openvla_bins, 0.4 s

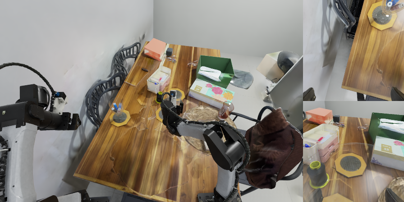R 134 -3 860, 27 -58 77, 96 14 -24, 79. L -354 95 604, -1 24 97, 100 -2 2, 93. Camera 825, 0 -64 -76

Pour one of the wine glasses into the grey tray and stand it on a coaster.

109 143 160 143 119 129 105 128 128 128 128 128 128 255
